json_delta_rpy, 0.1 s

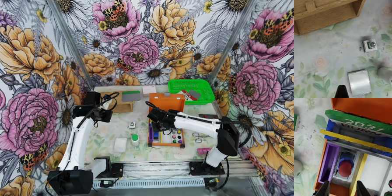R 227 -14 125, 32 15 -94, 21 -97 -8, 37. L 253 291 235, 46 -12 -88, -25 -97 0, 0. Camera -155 65 881, 65 -2 -76, -2 -100 0

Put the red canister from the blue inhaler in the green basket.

{"right": {"position": {"x": 0.4, "y": 0.3, "z": -2.2}, "rotation": {"roll": 0.0, "pitch": 0.1, "yaw": -0.1}, "grip": 0.40}}
